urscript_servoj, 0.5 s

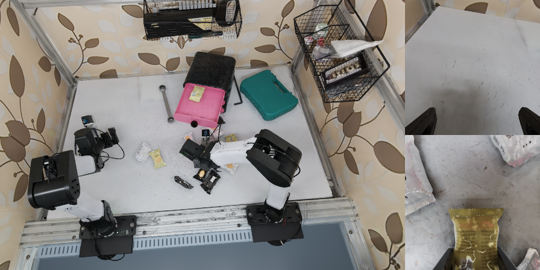R joints 55 100 50 -26 26 54, 244 -76 20, 48 -5 -88, -5 -100 3, 39. L joints 10 89 23 34 5 -4, 373 357 70, 85 6 -52, 14 -98 11, 90. Camera -193 -37 969, 50 -3 -87, -8 -100 -1
servoj([0.9673, 1.7462, 0.8737, -0.4461, 0.4461, 0.9463]) # right
rq_move(145) # right
servoj([0.1796, 1.5499, 0.4005, 0.6021, 0.0804, -0.0768]) # left
rq_move(0) # left

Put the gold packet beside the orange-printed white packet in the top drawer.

servoj([1.0205, 1.5782, 0.9909, -0.7336, 0.4603, 1.0031]) # right
rq_move(156) # right
